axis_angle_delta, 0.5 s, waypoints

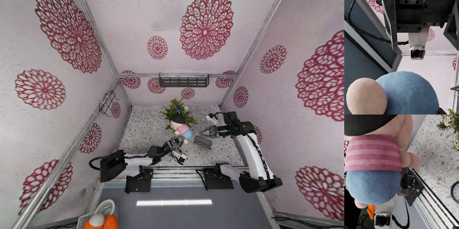R 159 -131 359, 5 94 -35, 45 -33 -83, 88. L 137 -14 346, 34 -80 50, 46 -33 -83, 57. Camera -132 61 892, 64 -1 -77, -1 -100 1

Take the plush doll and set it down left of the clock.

right position: -0.9 0.0 0.0; rotation: 0.05 0.90 0.44 2.0; gripper: 8.9
left position: 2.9 3.6 1.9; rotation: 0.52 0.30 0.80 19.6; gripper: 4.6
